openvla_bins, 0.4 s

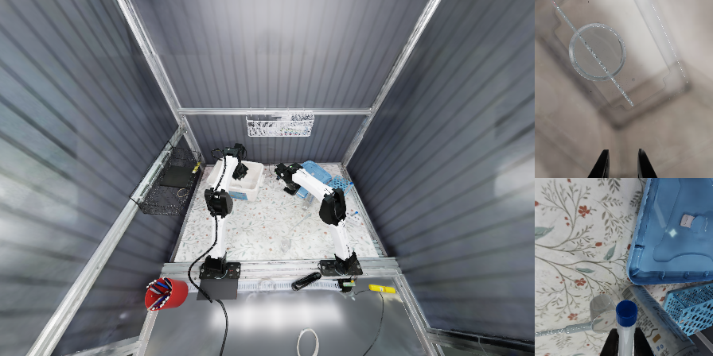R 172 77 923, 32 39 86, 58 -80 15, 12. L -165 2 935, 1 49 87, 68 -64 35, 21. Camera 902, 0 -63 -77

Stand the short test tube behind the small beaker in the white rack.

155 119 91 173 147 160 21 148 134 89 141 159 175 60
